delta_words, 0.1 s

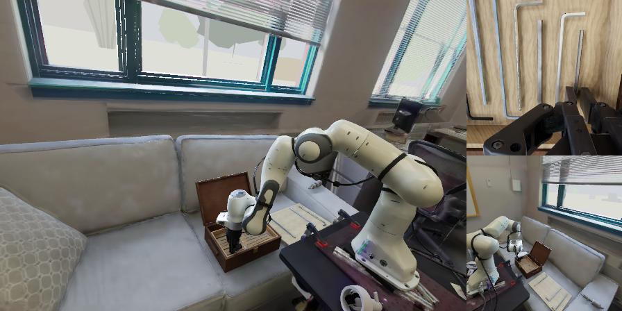R 139 913 807, 8 100 -4, 47 -7 -88, 9. Camera 991, 7 43 90, 99 -16 0

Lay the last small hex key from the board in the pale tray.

R left 1 up 25 away 1 cw 1 close 1
